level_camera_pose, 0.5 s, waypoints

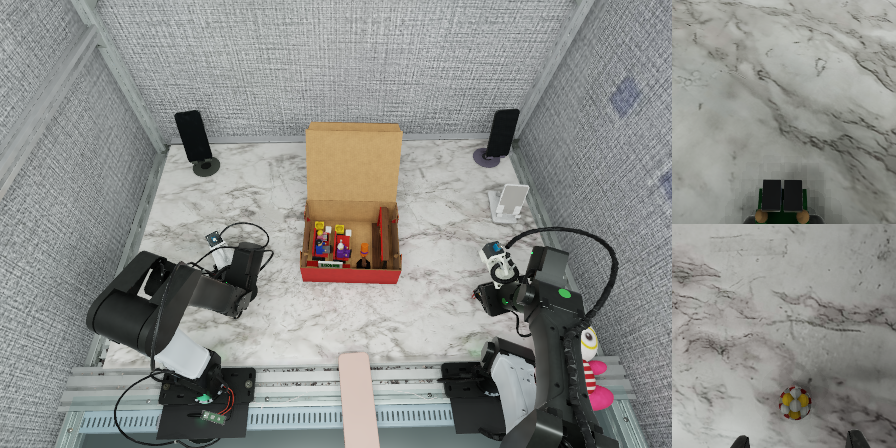R 345 786 330, -14 86 48, 96 0 28, 41. L -290 843 438, -47 55 69, 82 0 57, 20. Camera 856, 0 84 55, 100 0 0
R586696333486586548596500528041 L428711360453555569582500557020

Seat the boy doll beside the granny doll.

L428701360463575555583501555010
